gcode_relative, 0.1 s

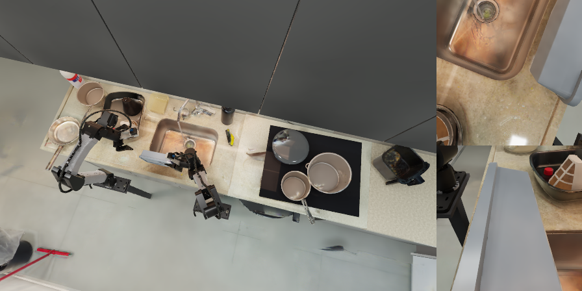R 188 -10 137, -1 95 -32, 100 0 -2, 51. L 225 196 221, 13 -44 -89, -92 -38 5, 92. Camera -70 -366 1477, 29 7 -95, 24 -97 0

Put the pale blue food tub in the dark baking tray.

T1 G91 G1 X0.0 Y0.0 Z0.0 A0.0 B0.0 C0.0 S8.6
T2 G91 G1 X-3.5 Y-5.1 Z-1.3 A-0.3 B-0.4 C-1.7 S93.2
